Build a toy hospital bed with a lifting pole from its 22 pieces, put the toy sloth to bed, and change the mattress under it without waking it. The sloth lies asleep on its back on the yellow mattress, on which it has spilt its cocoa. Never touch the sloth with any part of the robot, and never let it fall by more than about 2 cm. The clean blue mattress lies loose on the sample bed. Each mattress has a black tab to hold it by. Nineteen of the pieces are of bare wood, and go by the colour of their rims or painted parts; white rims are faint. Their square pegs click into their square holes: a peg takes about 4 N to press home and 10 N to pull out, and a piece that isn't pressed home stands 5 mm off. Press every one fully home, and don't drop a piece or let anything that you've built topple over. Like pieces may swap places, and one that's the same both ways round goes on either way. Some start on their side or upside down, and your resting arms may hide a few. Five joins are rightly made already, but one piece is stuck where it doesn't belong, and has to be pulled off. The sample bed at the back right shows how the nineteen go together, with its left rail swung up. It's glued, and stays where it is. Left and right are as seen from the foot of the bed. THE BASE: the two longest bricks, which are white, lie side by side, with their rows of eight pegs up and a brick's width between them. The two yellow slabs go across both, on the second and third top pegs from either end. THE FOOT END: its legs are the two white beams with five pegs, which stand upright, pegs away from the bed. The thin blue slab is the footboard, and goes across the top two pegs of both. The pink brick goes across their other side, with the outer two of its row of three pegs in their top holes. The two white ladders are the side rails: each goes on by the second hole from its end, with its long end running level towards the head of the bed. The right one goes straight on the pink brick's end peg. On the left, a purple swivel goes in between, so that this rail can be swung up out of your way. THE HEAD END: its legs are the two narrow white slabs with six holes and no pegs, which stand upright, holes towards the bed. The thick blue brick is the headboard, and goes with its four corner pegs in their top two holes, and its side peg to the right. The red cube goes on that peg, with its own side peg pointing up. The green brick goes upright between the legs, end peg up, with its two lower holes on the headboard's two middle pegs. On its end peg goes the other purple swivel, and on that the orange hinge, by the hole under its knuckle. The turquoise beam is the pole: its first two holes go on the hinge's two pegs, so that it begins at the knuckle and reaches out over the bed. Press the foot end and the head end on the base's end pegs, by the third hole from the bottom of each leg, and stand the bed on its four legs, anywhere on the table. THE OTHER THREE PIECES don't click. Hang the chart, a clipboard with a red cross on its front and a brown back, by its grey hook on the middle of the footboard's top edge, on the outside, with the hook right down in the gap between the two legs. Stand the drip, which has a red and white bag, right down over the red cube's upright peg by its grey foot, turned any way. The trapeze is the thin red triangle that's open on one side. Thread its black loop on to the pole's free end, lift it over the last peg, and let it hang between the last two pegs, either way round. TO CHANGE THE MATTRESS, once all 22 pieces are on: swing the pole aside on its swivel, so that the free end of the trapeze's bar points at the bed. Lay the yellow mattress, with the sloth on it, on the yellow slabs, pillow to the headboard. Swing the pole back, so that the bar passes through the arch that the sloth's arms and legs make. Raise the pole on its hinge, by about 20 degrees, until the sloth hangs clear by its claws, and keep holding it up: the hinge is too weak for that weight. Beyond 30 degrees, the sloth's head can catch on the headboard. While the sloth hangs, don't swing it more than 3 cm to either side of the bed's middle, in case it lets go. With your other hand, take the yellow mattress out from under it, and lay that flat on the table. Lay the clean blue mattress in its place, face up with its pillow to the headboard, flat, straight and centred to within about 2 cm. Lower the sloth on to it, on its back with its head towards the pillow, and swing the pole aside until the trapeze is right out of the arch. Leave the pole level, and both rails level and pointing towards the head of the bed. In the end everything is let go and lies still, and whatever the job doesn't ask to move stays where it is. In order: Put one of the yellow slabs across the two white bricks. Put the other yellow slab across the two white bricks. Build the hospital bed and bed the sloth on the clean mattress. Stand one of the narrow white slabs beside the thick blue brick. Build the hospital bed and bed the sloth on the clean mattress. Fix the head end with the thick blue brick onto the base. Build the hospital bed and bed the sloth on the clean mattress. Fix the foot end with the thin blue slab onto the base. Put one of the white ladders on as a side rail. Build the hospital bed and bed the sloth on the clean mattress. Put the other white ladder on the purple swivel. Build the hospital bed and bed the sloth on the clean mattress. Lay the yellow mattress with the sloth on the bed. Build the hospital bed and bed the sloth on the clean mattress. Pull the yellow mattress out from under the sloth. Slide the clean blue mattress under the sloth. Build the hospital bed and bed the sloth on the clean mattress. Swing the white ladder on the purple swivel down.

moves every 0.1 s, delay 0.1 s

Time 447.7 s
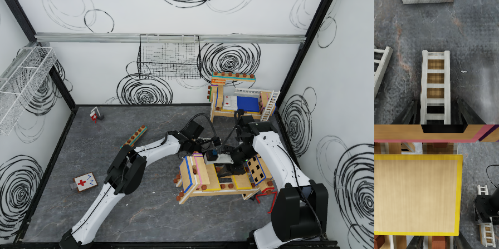C550 R528680346442581491482498598032 L530722387564576509514499401052

L504496502
L504496502
L504496502
L504496502
L503496501
L503496501
L501497501
L501498501
L500498501
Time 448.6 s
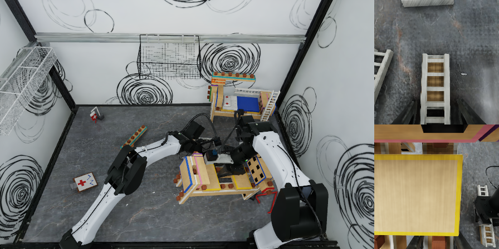C550 R528680346442581491482498598032 L530722387564576509514500401052

L500498501
L500498501
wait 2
L500498501
L500498501500500500460
L500498501500500500460
L500498501500500500467
L499500500499500500470
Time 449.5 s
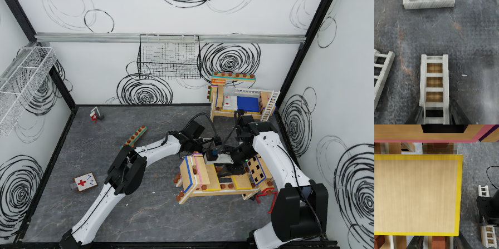C550 R528680346442581491482498598032 L531722388565576510514501401032

L499500500499500500470
L499500499499500500470
hold
hold
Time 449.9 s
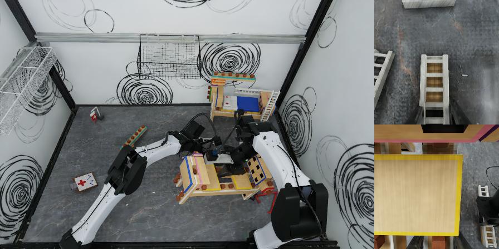C550 R528680346442581491482498598032 L531722388564576510514500401032

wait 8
L498495499499500501490
L498492497498500501490
L498483497
L499476498
R501501501500501499490 L501465503499499497490
